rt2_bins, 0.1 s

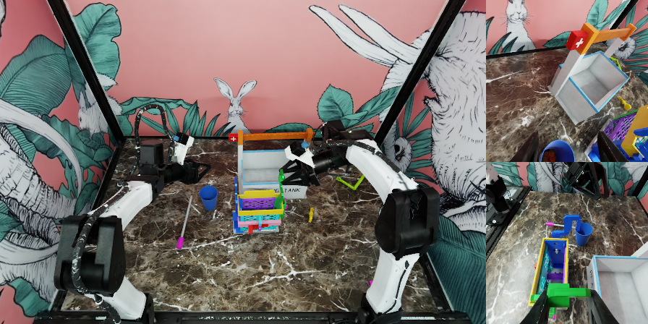R 358 -87 236, -7 87 -48, 100 8 -1, 37. L 424 172 201, 60 -68 -43, -56 -74 37, 55. Camera -136 48 887, 64 -1 -76, 0 -100 1

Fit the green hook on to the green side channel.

0 127 129 128 128 129 129 192 128 128 128 128 128 128 101
